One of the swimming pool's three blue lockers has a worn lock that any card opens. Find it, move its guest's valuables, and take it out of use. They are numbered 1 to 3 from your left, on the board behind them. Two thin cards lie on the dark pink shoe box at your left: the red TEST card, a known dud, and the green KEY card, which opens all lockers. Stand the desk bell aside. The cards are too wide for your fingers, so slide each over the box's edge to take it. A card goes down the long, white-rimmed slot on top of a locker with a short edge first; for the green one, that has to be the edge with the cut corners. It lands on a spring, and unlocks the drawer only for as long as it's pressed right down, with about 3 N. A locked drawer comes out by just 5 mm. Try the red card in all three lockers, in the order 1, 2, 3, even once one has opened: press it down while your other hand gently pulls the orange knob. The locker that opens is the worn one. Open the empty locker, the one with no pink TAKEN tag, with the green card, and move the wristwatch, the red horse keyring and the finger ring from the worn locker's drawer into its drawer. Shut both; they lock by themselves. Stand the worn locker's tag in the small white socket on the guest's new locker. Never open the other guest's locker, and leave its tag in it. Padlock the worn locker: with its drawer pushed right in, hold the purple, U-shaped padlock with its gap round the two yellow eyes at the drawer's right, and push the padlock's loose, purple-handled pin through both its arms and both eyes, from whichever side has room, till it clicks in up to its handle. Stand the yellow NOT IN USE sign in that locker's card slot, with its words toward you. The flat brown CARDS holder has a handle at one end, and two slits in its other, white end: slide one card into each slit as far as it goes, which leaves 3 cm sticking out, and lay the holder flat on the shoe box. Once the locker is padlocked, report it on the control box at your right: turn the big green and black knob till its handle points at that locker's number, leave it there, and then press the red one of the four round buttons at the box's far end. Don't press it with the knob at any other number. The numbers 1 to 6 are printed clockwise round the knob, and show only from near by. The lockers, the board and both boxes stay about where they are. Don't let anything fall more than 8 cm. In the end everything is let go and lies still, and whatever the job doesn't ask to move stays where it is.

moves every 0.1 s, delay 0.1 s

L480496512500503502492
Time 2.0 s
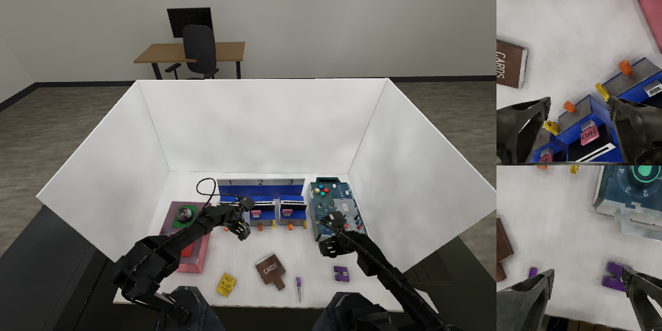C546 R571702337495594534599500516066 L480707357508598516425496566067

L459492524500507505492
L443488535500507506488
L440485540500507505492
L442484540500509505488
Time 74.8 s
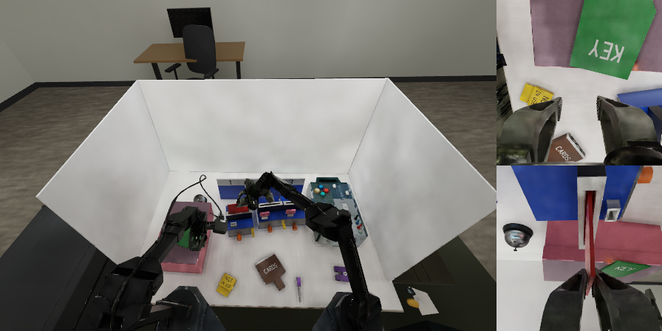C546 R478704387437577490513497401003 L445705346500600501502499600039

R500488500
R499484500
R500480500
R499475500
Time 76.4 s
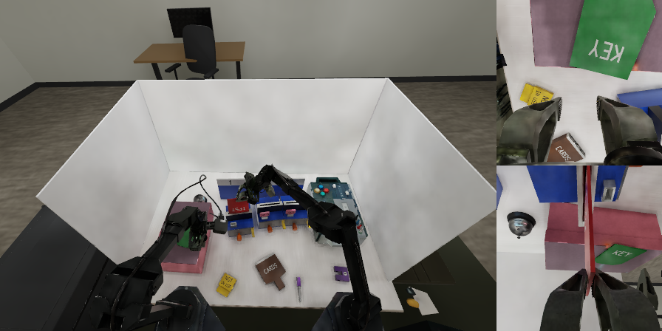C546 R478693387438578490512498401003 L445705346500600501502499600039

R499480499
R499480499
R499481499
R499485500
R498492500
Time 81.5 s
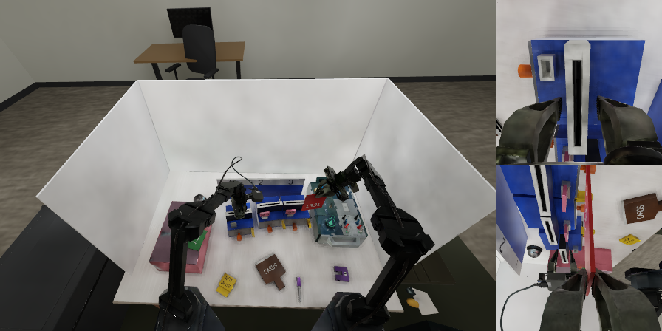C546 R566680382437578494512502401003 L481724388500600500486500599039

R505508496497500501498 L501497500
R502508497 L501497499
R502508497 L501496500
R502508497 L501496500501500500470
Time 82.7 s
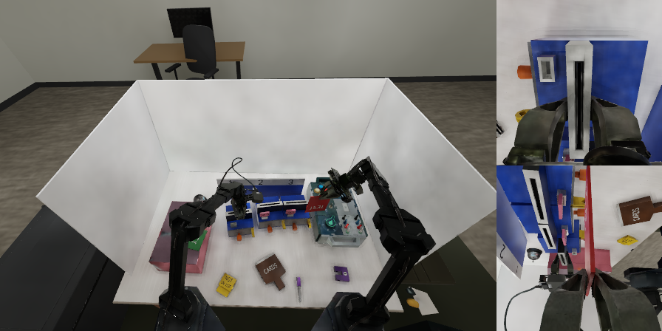C546 R567682381437577492512499401003 L481725388500600500486500599022

L500487500
L501487501
L501488503
L497488509502501499490
L492488514502504499490
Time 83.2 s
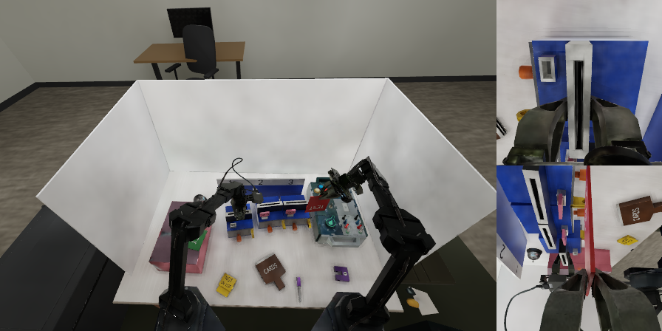C546 R567682381437577492512499401003 L480724387499600499487501599022

L489488517502505499490
L486488522503505499490
L483490527504505499490
L481491529504505499490
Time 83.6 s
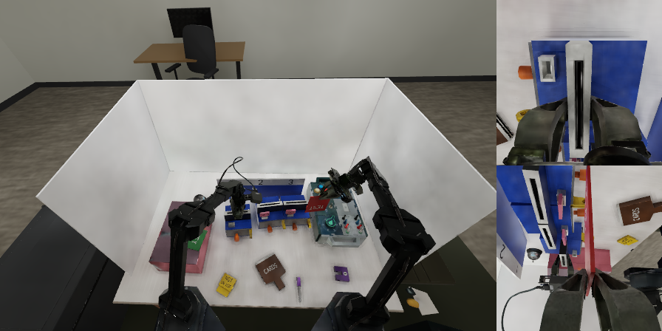C546 R567682381437577492512499401003 L478723388499600496495504600022

L478493530504504499490
L477493531505503499490
L480493527505501499490
L480493527505500499490
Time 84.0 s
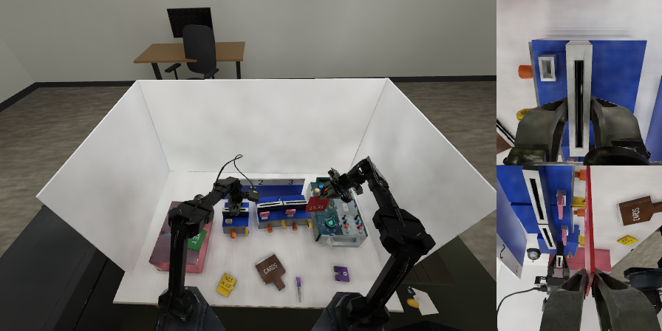C546 R567682381437577492512499401003 L476723391500600496503504600022

L480493526505500499490
L479494525505500500490
L480494524505500500490
L482494522504498500490
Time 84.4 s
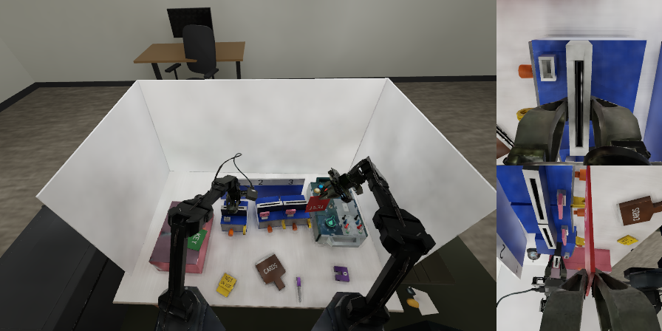C546 R567682381437577492512499401003 L474723394500600497507503600022

L483494520504498500490
L485494518504497500490
L485494518504497500490
L485496518504497499490
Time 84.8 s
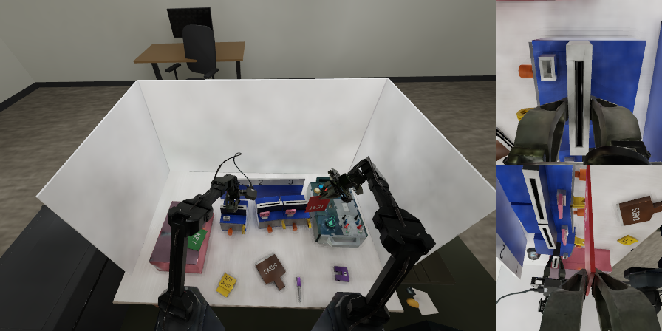C546 R567682381437577492512499401003 L474723394500600497507503600022

L485499518504497500490
L486499515504497500490
L487501513504497500490
L489503511503498500490
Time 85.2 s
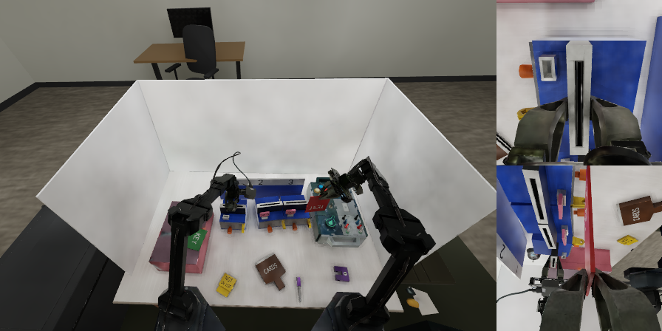C546 R567682381437577492512499401003 L473723396501600498507502600022

L489503510503498500490
L490502509
L490502507
L490502506
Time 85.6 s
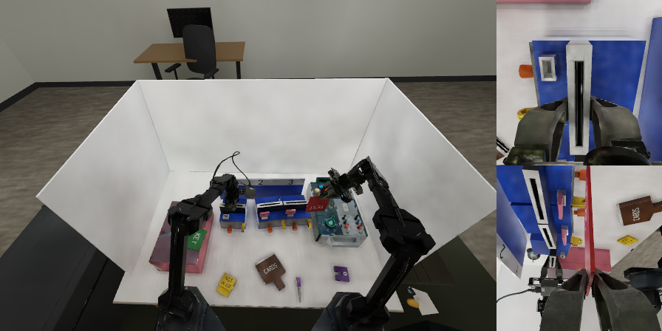C546 R567682381437577492512499401003 L472723397501600500506500600022

L490502506
L490502506
L490502506
L490502506
L490502507
L490502506
L490502506
L490502506
L491502507
L490502507
L490502506
L490502506
L490498507
L489493507
L488489508501497500490
L487486508501496500490
L485486510502496500490
L484487512502497500490
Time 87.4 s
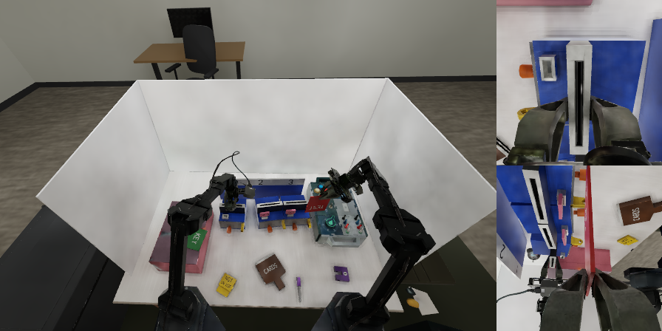C546 R567682381437577492512499401003 L471723397500600498506502600022

L486488513503497500490
L487488513503497500490
L490489512503497499490
L490489511503497499490
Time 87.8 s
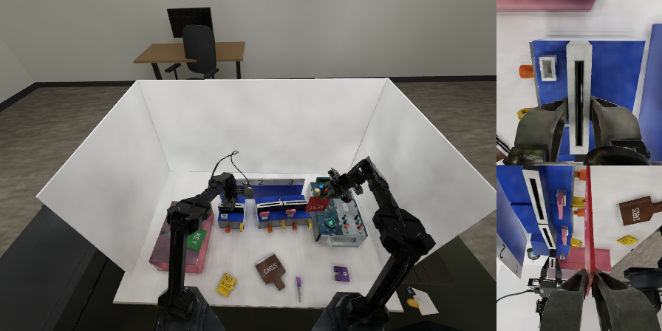C546 R567682381437577492512499401003 L470722397500600498506502600022

L491492511503497499490
L492494511503497499490
L493497510503498500490
L494500509503498500490
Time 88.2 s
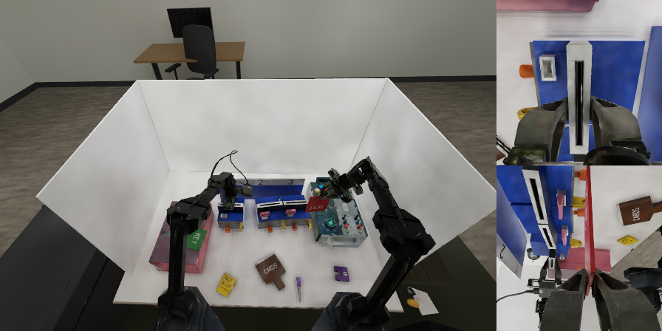C546 R567682381437577492512499401003 L470722398500600498505502600022

L495500508503498500490
L496502507503498500490
L496504506
L496504505
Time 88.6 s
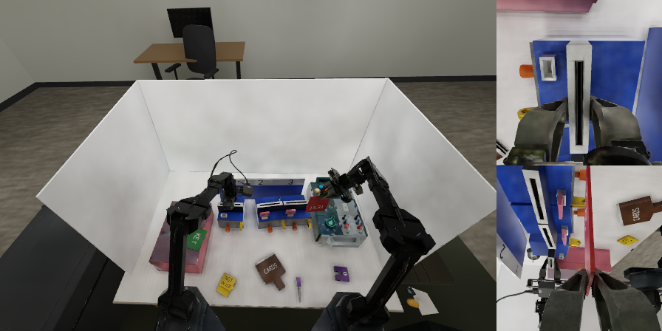C546 R567682381437577492512499401003 L470722399500600499504501600022

L496504503
L497504503
L497504503
L497503503
L497504503
L497504502
L497504503
L497503502
L497503502
L496504502
L497503503
L497504502
L497503502
L497503502
L497504502
L498502501501500500514
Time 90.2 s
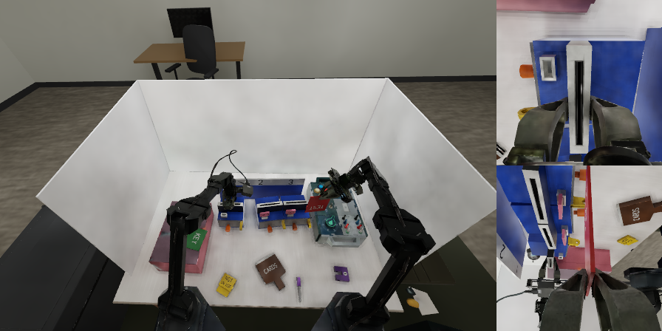C546 R567682381437577492512499401003 L469723399501600500504500600022

L500500500501500500514
L500500500501500500510
L504505496
L505498495
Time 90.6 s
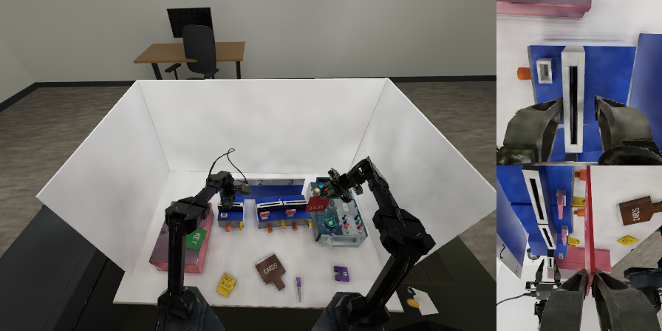C546 R567682381437577492512499401003 L468721401501600502503498600035

L506490495
L506485495
L505484495
L519485495499499500500
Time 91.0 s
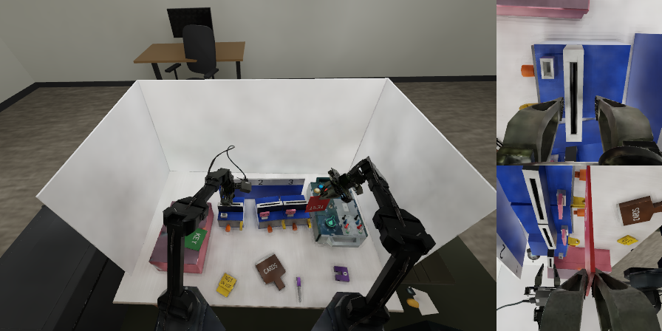C546 R567682381437577492512499401003 L468714401501600503503497600035

L532487494498498500500
L544489493498499499500
L538495491
L539504491497501500500
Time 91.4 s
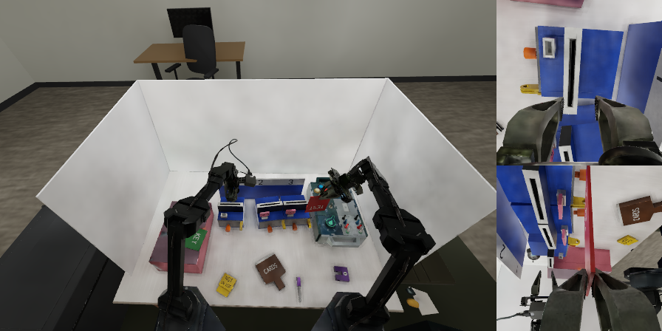C546 R567682381437577492512499401003 L477707401501600504498496600035

L542509492496499501500
L548513492495499501500
L540517490495502501500
L541518489495502501500
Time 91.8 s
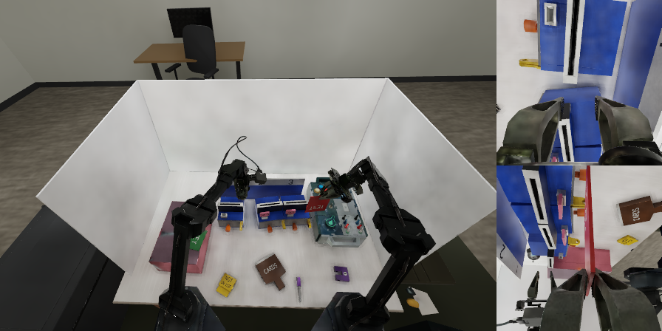C546 R567682381437577492512499401003 L487704402501600504495496600035

L542518491495500502500
L549518490495499502500
L541519489496501501500
L540518489497501501500
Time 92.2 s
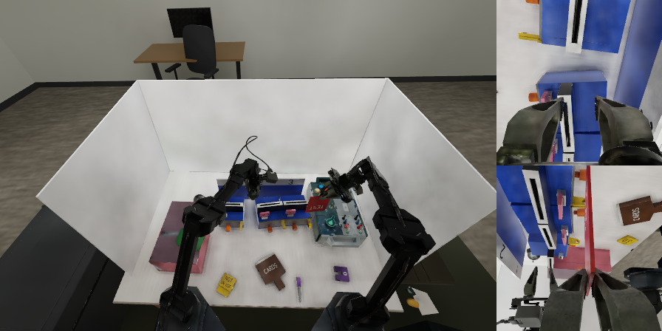C546 R567682381437577492512499401003 L500705401501600502492498600035

L542518490497499501500
L548518490497499501500
L539518489497501501500
L534528488497501501500
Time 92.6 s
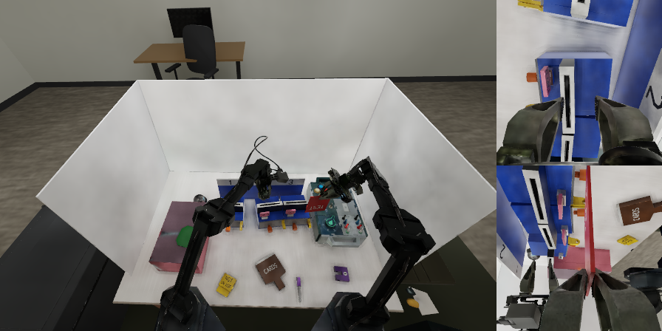C546 R567682381437577492512499401003 L512705401502600503488497599035

L533536490498500501500
L524542491
L517544489497502501500
L512542489497503501500
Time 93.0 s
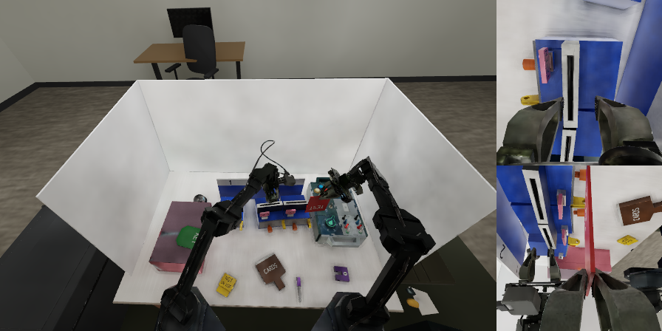C546 R567682381437577492512499401003 L518712401503600504486496599035

L507544489496502502500
L506536488496502503500
L506527486496502503500
L506525486496502502500
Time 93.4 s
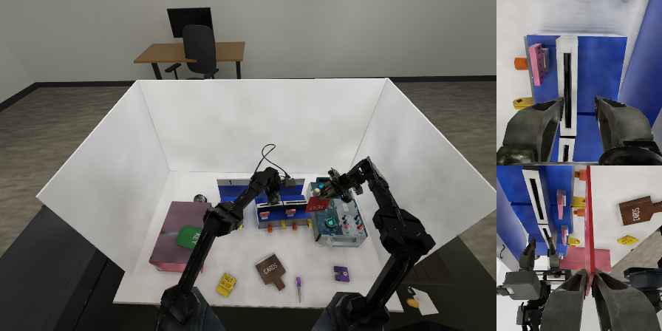C546 R567682381437577492512499401003 L519717402503600504486496599035

L505525486496502502500
L504525486496502503474
L505525486496502503474
L503524488496502503485
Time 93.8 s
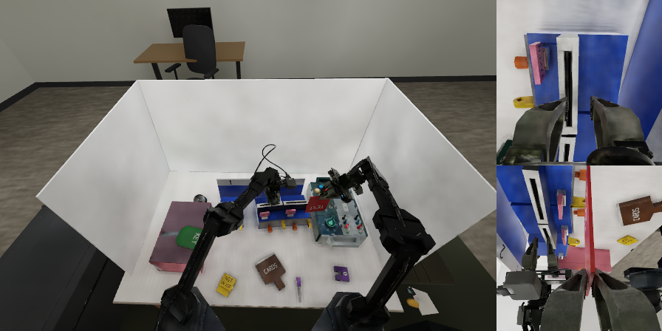C546 R567682381437577492512499401003 L520717400503600504486497599011

L502518490497502502500
L501518491497501502500
L501517492497501502500
L502517492497501502500
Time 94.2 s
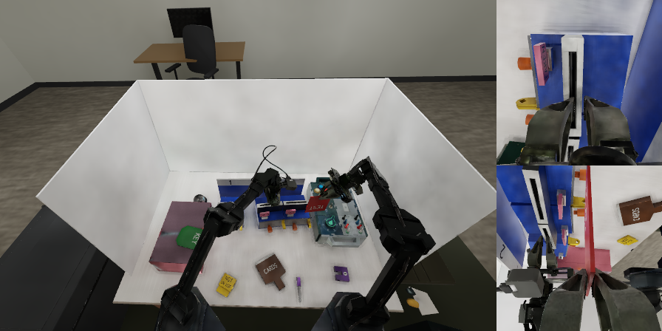C546 R567682381437577492512499401003 L520717400503600503486497599009

L502518492497501502500
L501518492497501502500
L502513492497501502500
L502507492497501502500
L499506491497502502500
L497502493497502502500
L492502494498503502500
L488503494498505502500
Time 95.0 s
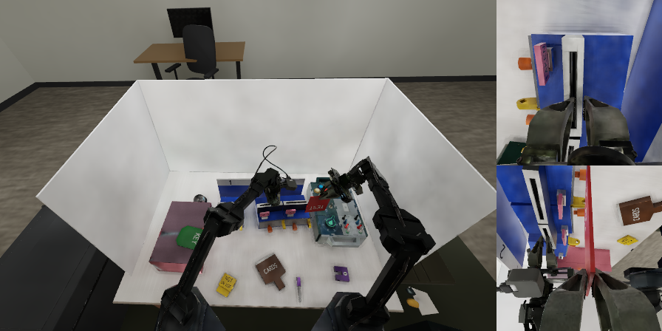C546 R567682381437577492512499401003 L519718400502600503487497599008

L485502495497505502500
L481502496497505501500
L480503497497504501500
L478503498498504502500
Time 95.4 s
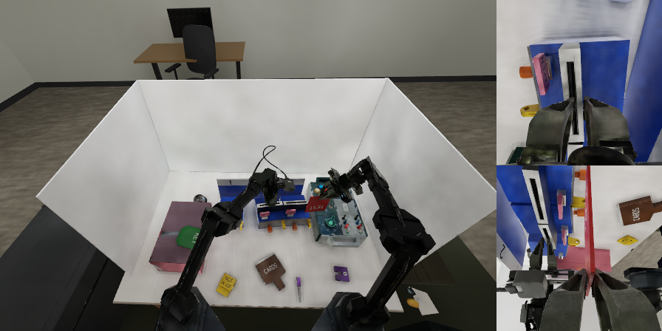C546 R567682381437577492512499401003 L516718400503600503494498600008

L477503500498504502500
L477503500498503502500
L478503500498501502500
L481503501
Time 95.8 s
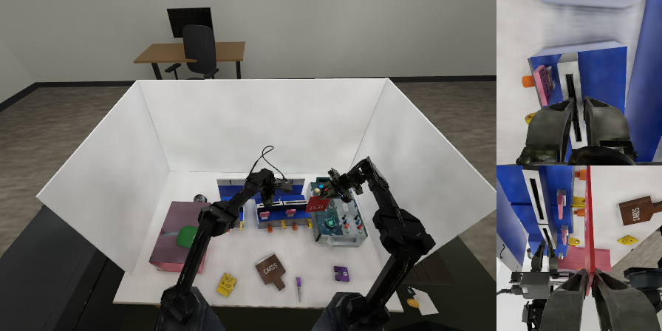C546 R567682381437577492512499401003 L514717399503600502499498600009

L484503501
L486502502
L486503502
L486506502
L487509501498499502500
L488510501
L489512501
L489515501498499502500
L490517501498499502500
L490517501498499502500
L490517501498499502500
